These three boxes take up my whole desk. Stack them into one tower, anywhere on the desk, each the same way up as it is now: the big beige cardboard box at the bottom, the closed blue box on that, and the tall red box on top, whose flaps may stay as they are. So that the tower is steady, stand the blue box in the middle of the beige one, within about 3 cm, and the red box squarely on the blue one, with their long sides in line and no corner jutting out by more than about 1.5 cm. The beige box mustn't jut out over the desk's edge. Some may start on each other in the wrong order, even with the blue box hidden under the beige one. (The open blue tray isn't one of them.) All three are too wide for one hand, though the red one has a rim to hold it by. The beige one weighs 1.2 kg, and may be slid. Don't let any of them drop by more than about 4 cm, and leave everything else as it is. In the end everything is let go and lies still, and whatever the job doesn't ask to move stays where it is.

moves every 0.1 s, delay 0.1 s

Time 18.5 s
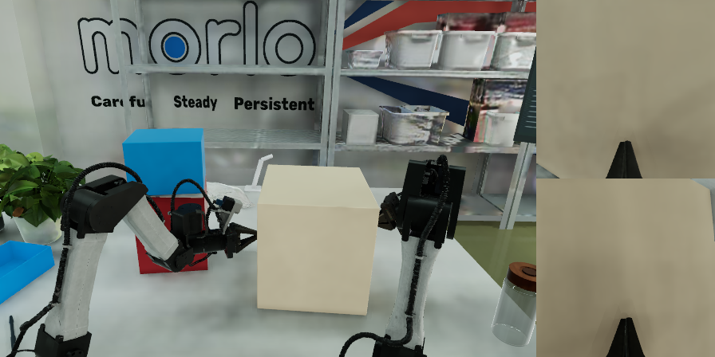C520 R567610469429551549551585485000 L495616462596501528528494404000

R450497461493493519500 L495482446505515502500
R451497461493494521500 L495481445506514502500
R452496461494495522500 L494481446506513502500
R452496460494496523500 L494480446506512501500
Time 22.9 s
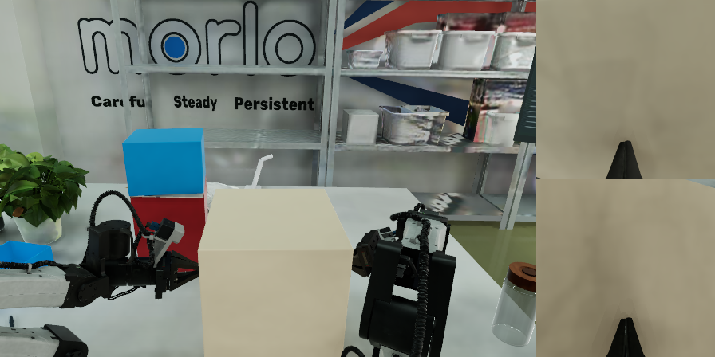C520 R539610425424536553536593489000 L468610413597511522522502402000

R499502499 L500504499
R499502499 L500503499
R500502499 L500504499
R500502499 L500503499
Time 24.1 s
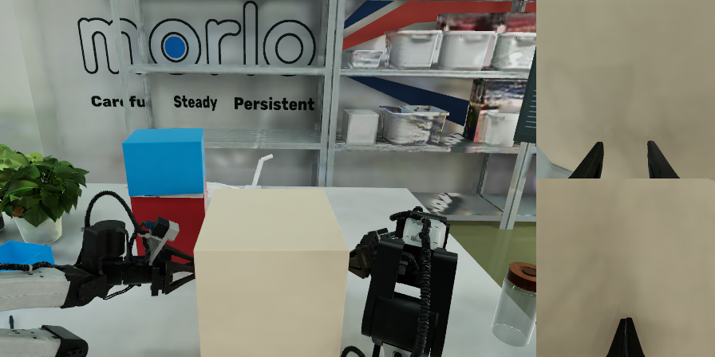C520 R537610424420535549534593489000 L462612420594512531532500405043

R473493496502490505500 L456506525501496500540
R472493499503492506500 L457506524501497500528
R474493505504494506500 L459505523499498498512
R475493511504495506500 L461500523499499495500
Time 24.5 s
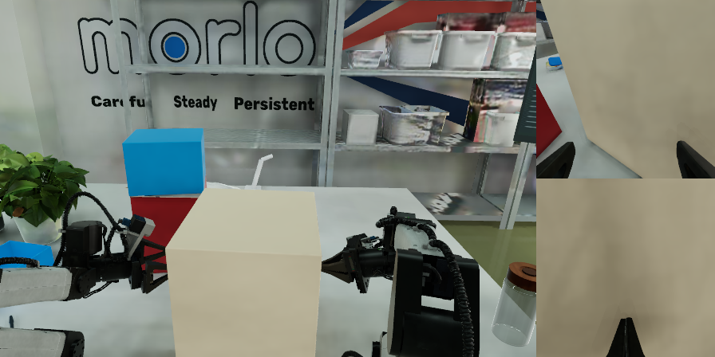C520 R526611418411530534529595490000 L444617433588514546547497412092

R477493515505497505500 L464493517493499488500
R479492518506498504500 L465486512488499481500
R489490521508502502500 L463481507484496477500
R497489524509505500500 L460482504482493474500
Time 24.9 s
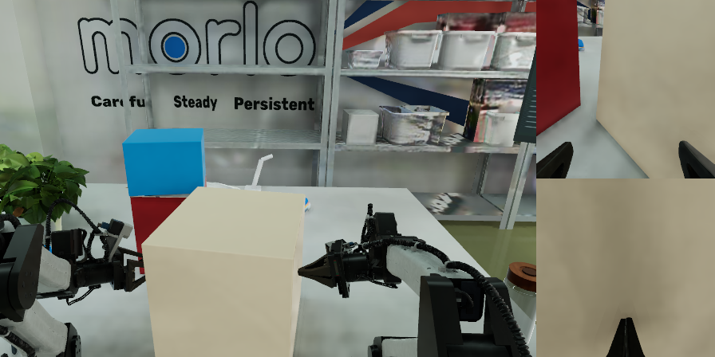C520 R516612415405524520522597489000 L428622440583512554555471422094

R506490529510510498500 L460486504480488475500
R510492531512513495500 L463491504479484476500
R511493530513512495500 L468496507478479478500
R510493530514511495500 L469499511479476479500
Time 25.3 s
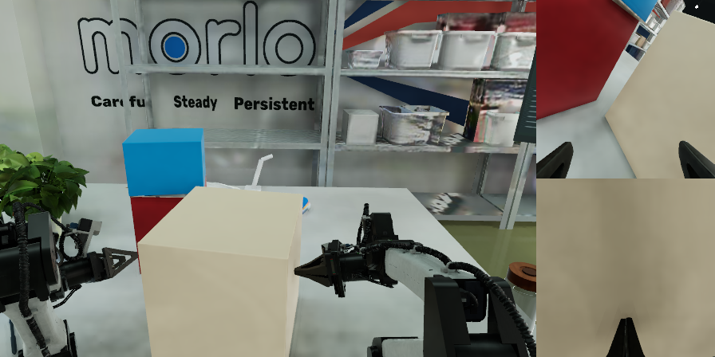C520 R515612416405523521520597486000 L415620442573507568558442443094

R510493528513510495500 L468499517480471480500
R509493527513510495500 L464501521480468480500
R509493527513510495500 L462502523480466478500
R509493527512510495500 L460503524480465477500
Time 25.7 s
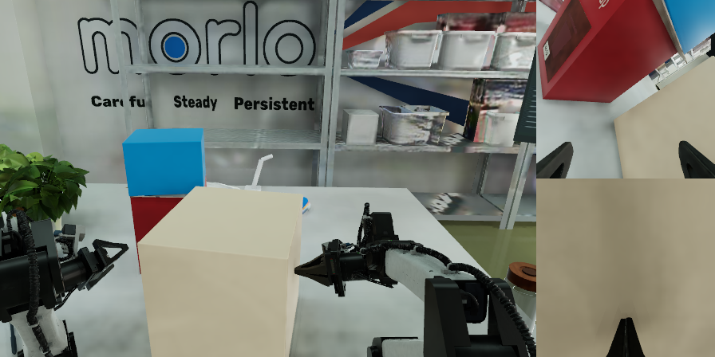C520 R515611417405523522521597487000 L408621446556511582558424470094

R508493525512509495500 L460506525479466475500
R506493518510506497500 L462506526479467473500
R503492512508504498500 L463504531479468472500
R501492507505502499500 L463501537479469472500
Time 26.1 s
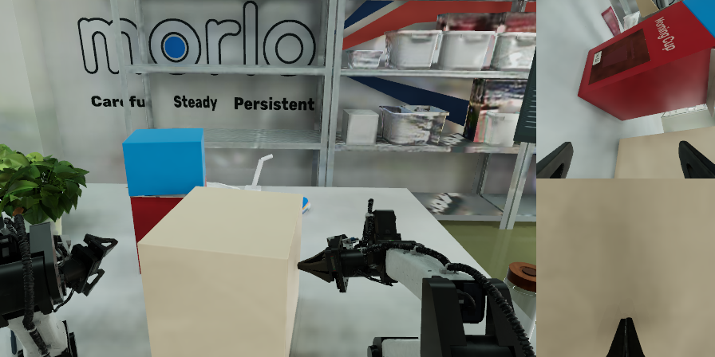C520 R518611421408525531524597492000 L399625452532521592542410506094

R500494504503500500500 L467503547476473471500
R500495502 L471506553474477471500
R499495500 L482512564472487471500
R499496499 L492517570472496472500
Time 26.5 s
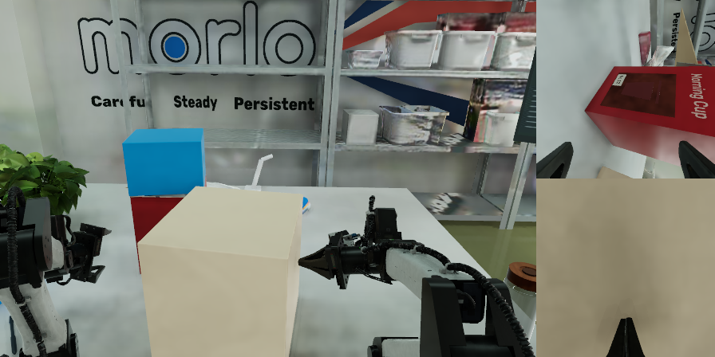C520 R518610423409525533525597495000 L390628470519542589509409541094

R499498499 L504523571475509472500
R499499498 L512525568479518472500
L518523556486525472500
R499500498 L522518546492529472500
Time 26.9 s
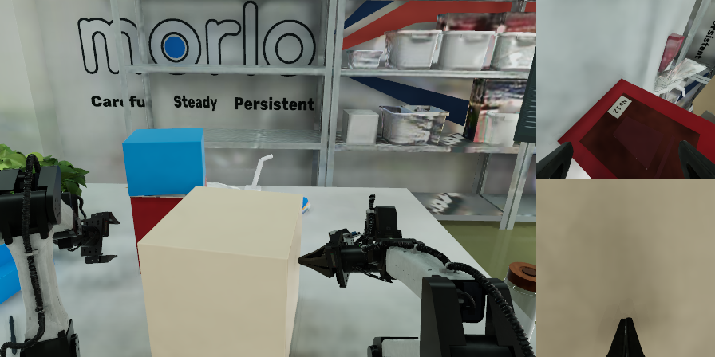C520 R518609423409525533525597496000 L389636492535554576494420559094

R499500498 L521508523497523479500
R499500498 L517500507500516486500
L513494497500509492500
L507493500501506495500
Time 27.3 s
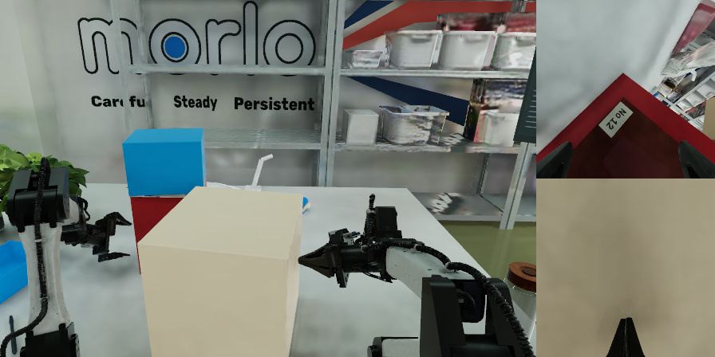C520 R518609423409524533524597496000 L394641500559550564491425566094

L504493502502504497500
L503493503502504498500
L501495504502503498500
L500498503
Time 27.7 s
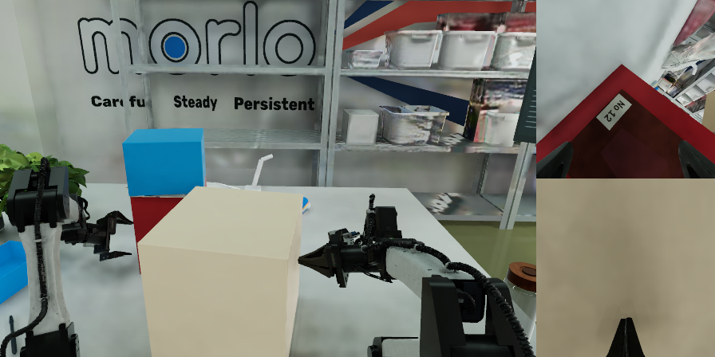C520 R518609423409524533524597496000 L395639500561548563491425565094

L500503500
L500506499
L499504499
L499502499
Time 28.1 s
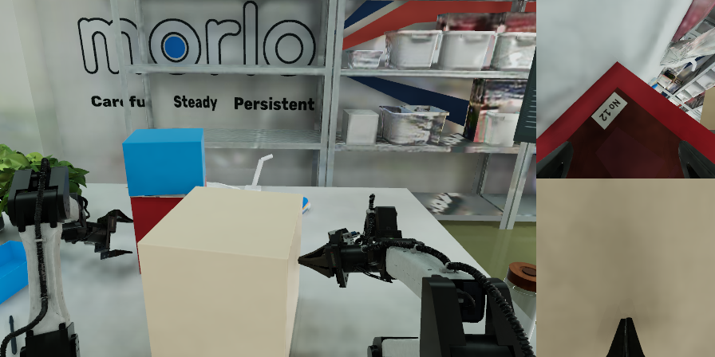C520 R518609423409524533524597496000 L396639501563547562491425565094

L499501500
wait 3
R513500500 L508501497
R525500501 L517501494
R532494514502501502500 L521501495
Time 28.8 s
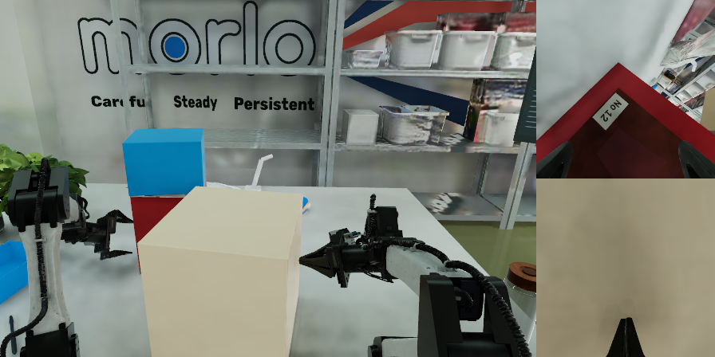C520 R520609424409524534525597496000 L396640500563547562491425566094

R529490521504499504500 L522497498
R524483533505498507500 L520488503504501502500
R523475545507499508500 L516483505506501502500
R519467555507499508500 L525483504506505500500
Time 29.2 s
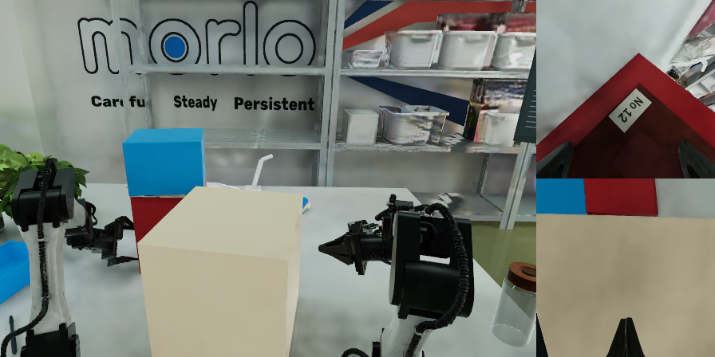C520 R532607436410522537522597496000 L402644498565548559490428569094

R514464561506498507500 L537483504506508497500
R505464567505497506500 L547483504505512495500
R497464569503497506500 L556484504505515492500
R484464568502496506500 L557485504505516491500
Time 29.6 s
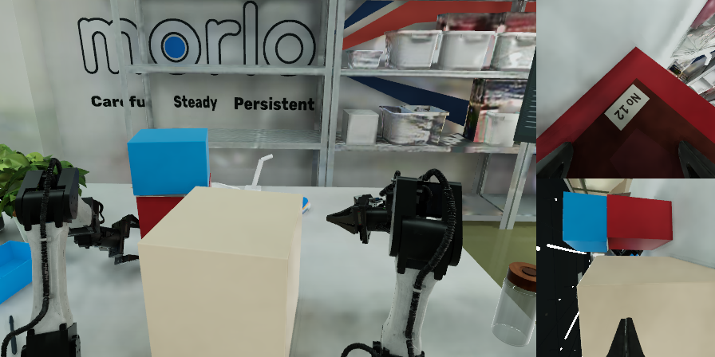C520 R538597457409516538518598502000 L408643499568546556493427568094

R477462569501496506500 L554487506505515491500
R471460568502498507500 L551489507505514492500
R467460568502500507500 L550489507505512492500
R463462566502502508500 L551489507505512493500
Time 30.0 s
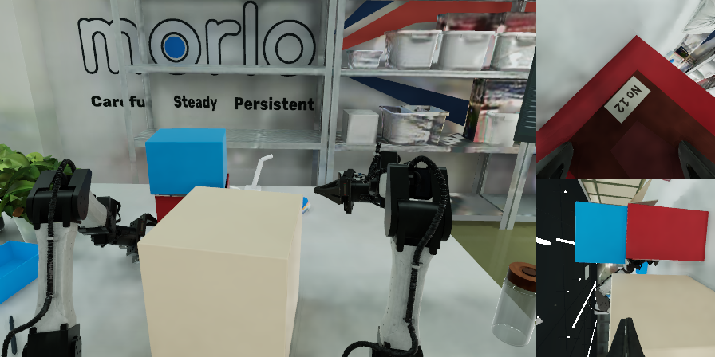C520 R530587478406509532512599506000 L421642500577541548496427568094

R461461566501505509500 L552489507504511493500
R465465557500507509500 L552489507504511494500
R470470549499508509500 L551489506504510495500
R484480533499508506500 L551490506504509496500
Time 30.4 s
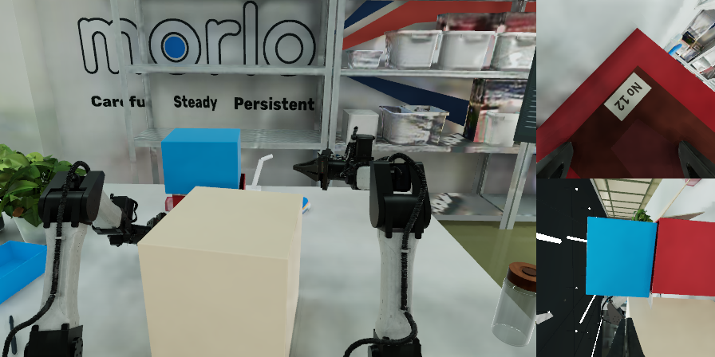C520 R516576497405501530504600508000 L435641502584537541499427568094

R494489522498508504500 L550491506504508496500
R501496514498507503500 L550491507504507497500
R502498512499506502500 L550492507503506498500
R501499511500505502500 L549492507503505499500
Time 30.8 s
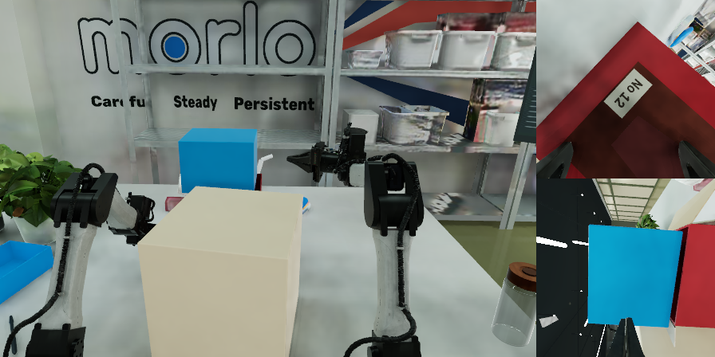C520 R515574500405499532502600507000 L448641502587534535501427568094

R501499511500505502500 L549493508504504499500
R501500510500504502500 L536494507504502499500
R500500507500503501500 L524494505504501499500
R500500504 L502495507503499500500
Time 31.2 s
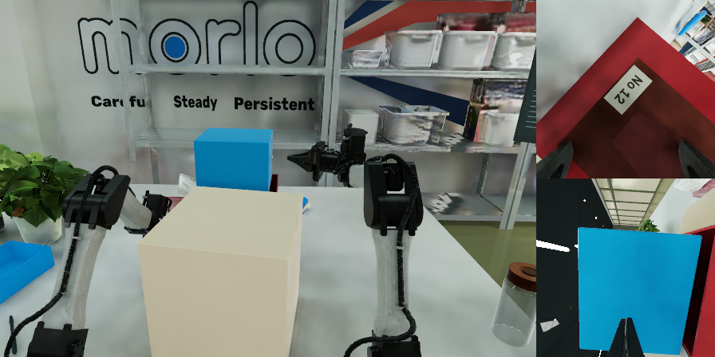C520 R515574502407498536500600507000 L458641503589534532503427568094

L485496509503497501500
L474494510505495502500
L466493509506495503500
L464473498517496504500
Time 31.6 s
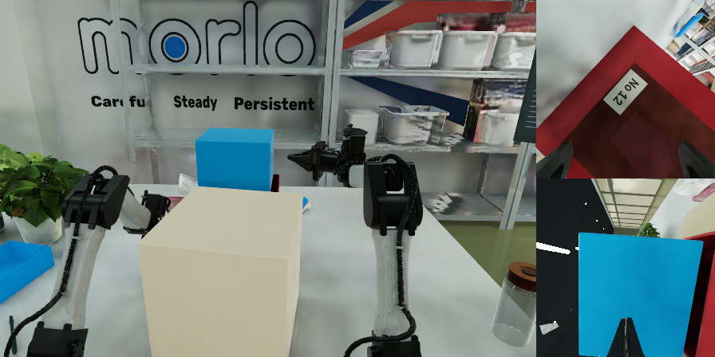C520 R516573503407497537500600508000 L452641505587534536502425566094

L469453486528498506500
L476427478535503504500
L481401482543506502500
L486387491544509499500
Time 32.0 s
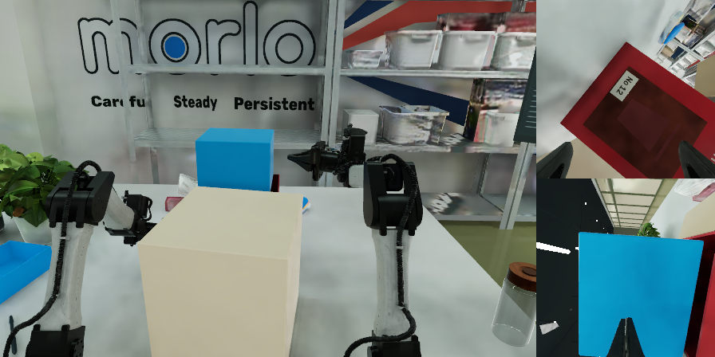C520 R515573503407497537500600508000 L442631501586529542503415552094

L491391491540511496500
L502399496534511496500
L511399502531510496500
L521394505531507498500
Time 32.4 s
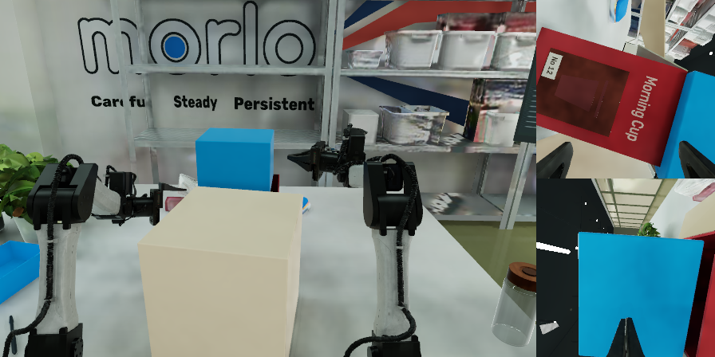C520 R515573503407497537500600508000 L439609501590514542502404528094

L527394505531505498500
L531407500527506499500
L530420496522507499500
L518445494515505500500
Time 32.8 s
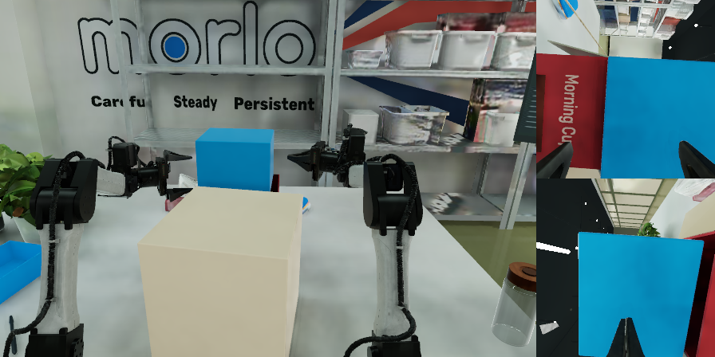C520 R515573503407497537500600508000 L446585505593502537501400504094

L509466495509502500500
L504484496504500499500
L504489497
L504489497
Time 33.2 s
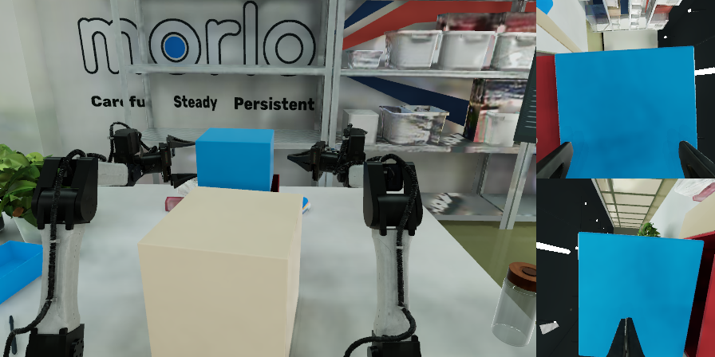C520 R515573503407497537500600508000 L448576504594499534500400496094

L504489497503500500500
L504489497503500500500
L503489497503500500500
L502489497503499500500
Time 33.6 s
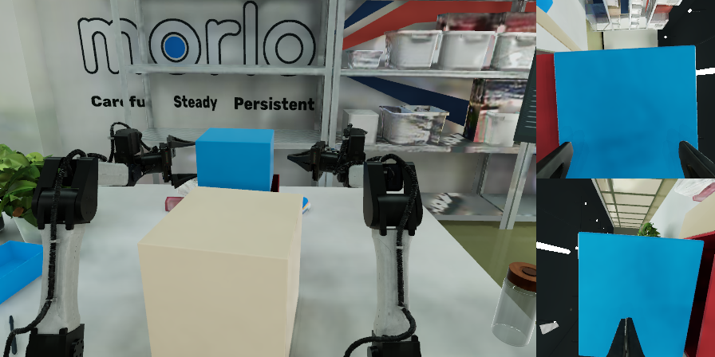C520 R515573503407497537500600508000 L449576504594499534500400496094

L501489497503499500500
L500490498503499500500
L500490498503499500500
L499490498503499500500
L500491498503499500500
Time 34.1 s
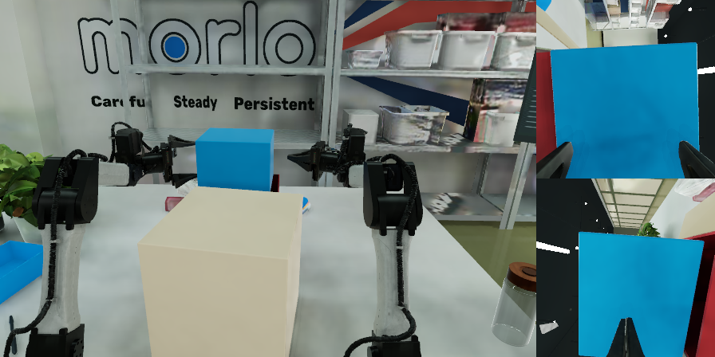C520 R515573503407497537500600508000 L449576504594499533500400496094

L500493499
L499497501
hold
L499502502
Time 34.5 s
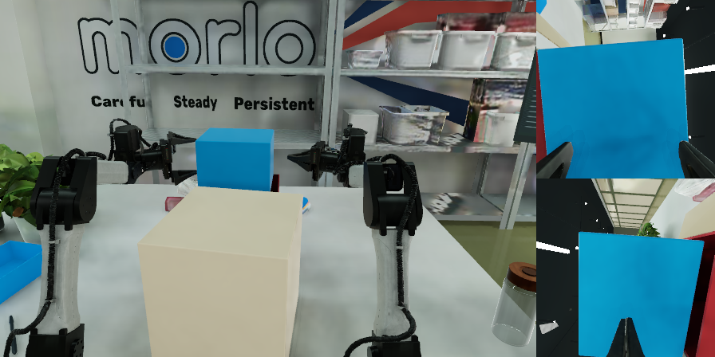C520 R515573503407497537500600508000 L449573503594498534500400494094

L500502501
L500503501
L500503501
L500503501
L500503501
L500503501
L500503501
R485500499 L500503501499500500492
R470500499 L500503501499500500492
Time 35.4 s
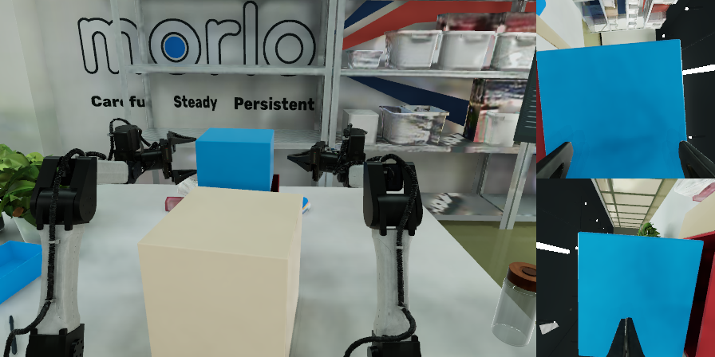C520 R515574503407498536500600508000 L449573503594498534500400493091

R467500499 L506503501
R473500502 L511503501
R481499502500501500500 L520503497499503500500
R482499500500500500500 L526503494499505500500
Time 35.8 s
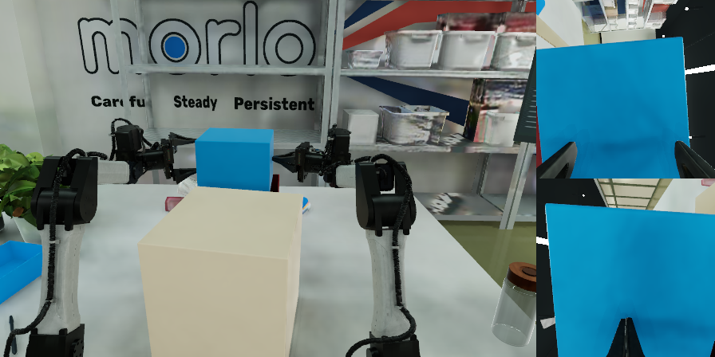C520 R504574501405498532500600507000 L451573503594498534500400493086

R480498495500498500500 L526503492500506500500
R474497490501496500500 L532502487500509500500
R471494486503494500500 L534499484502510500500
R469490482504492501500 L536495481503512500500
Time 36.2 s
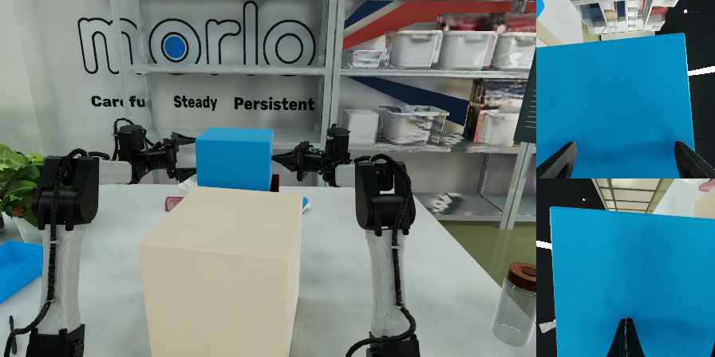C520 R504574502406498535501600507000 L452573504593497536500400493086

R469481481505492501500 L535486480503512500500
R470471480505493501500 L535476479504512500500
R469463479505493501500 L535468478504511500500
R469458478506492501500 L535464477503512501500
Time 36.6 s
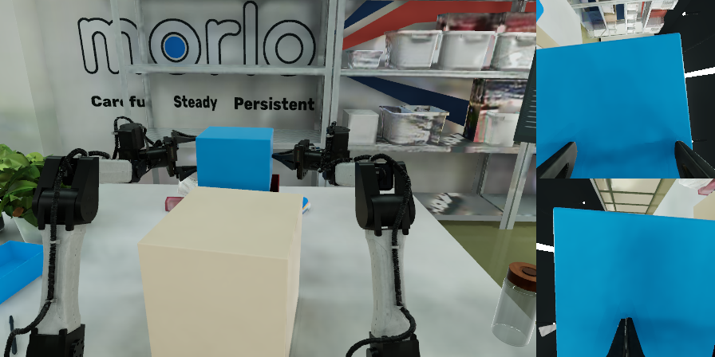C520 R504571503407498537501600506000 L452569505592496538500400491086

R470457476506492501500 L535465476502512501500
R470457475506491501500 L535465474501512501500
R470460474505491501500 L535468473501512501500
R470461472504491501500 L535470472500512501500
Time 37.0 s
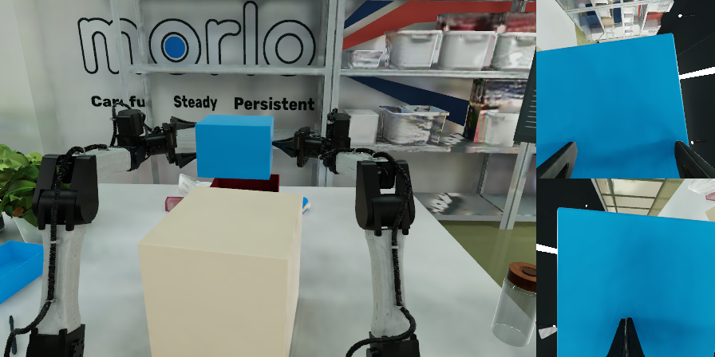C520 R504562504408498538501600507000 L452560505592496539500401490086

R470463469505491501500 L534472468500513501500
R470465466505491501500 L534474465500513501500
R471468461505491501500 L534477459501513501500
R472467456506491501500 L534475454502513501500
